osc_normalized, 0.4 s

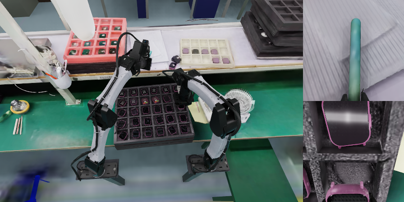R 306 -176 134, -1 0 -100, 4 -100 0, 38. L 522 16 277, 71 -26 -65, -34 -94 0, 11. Camera -155 7 934, 53 -1 -85, -5 -100 -2

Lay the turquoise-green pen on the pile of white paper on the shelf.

[0.000, 0.000, 0.000, 0.000, 0.000, 0.000, 0.39, 0.007, 0.003, -0.008, 0.003, 0.003, -0.006, 1.00]
